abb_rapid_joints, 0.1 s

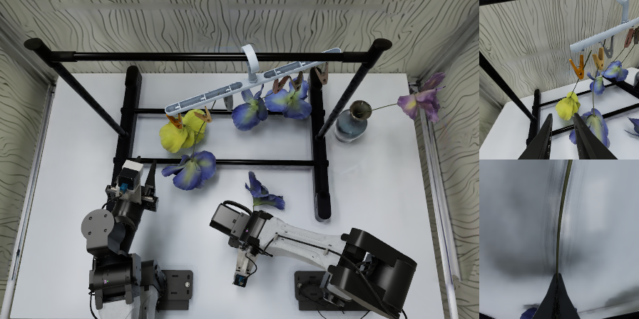R joints 63 88 42 -39 2 -102, 115 -13 20, 7 6 -100, 26 96 8, 2. L joints 10 18 22 -12 21 13, 246 211 256, 97 -19 -14, -22 -96 -17, 32. Camera 1 -5 974, 33 2 -94, 1 -100 -2
T_ROB_R: MoveAbsJ [63.1,87.7,41.9,-39.2,2.2,-102.3], vmax, fine, tool0;
T_ROB_R: g_MoveTo 1.7;
T_ROB_L: MoveAbsJ [9.7,17.8,21.9,-12.4,21.1,12.8], vmax, fine, tool0;
T_ROB_L: g_MoveTo 32.0;

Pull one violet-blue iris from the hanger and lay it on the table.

T_ROB_R: g_MoveTo 16.2;
T_ROB_L: g_MoveTo 31.2;
